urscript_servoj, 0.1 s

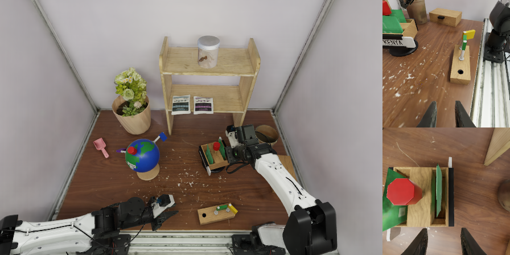R joints 14 75 60 -39 -2 -3, 333 -220 154, 52 16 -84, 29 -96 0, 41. L joints -70 47 14 7 -1 0, 101 26 120, 31 -85 -43, -94 -34 -1, 25. Camera -125 -42 883, 64 0 -77, 0 -100 0
servoj([0.2369, 1.3153, 1.0440, -0.6787, -0.0354, -0.0527]) # right
rq_move(145) # right
servoj([-1.2301, 0.8177, 0.2516, 0.1205, -0.0158, 0.0003]) # left
rq_move(188) # left

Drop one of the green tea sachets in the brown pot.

servoj([0.2319, 1.3150, 1.0432, -0.6628, -0.0431, -0.0600]) # right
rq_move(146) # right
rq_move(185) # left
